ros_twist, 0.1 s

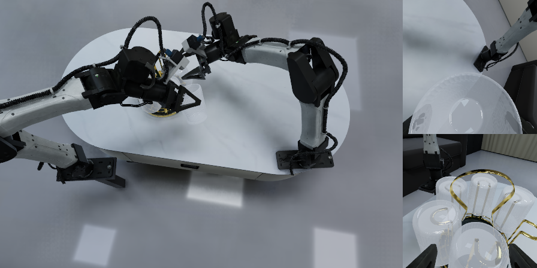R 301 31 180, -25 93 -26, 95 28 10, 78. L 134 -2 259, 3 -85 -53, -64 -42 64, 77. Camera -196 -29 854, 35 0 -94, -4 -100 -2

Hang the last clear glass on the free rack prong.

right_twist: {linear: {x: -0.121, y: -0.059, z: 0.064}, angular: {x: 0.36, y: -0.47, z: 0.02}}
right_gripper: {position: 0.094}
left_twist: {linear: {x: 0.036, y: 0.106, z: 0.066}, angular: {x: -0.06, y: 0.45, z: 0.20}}
left_gripper: {position: 0.070}
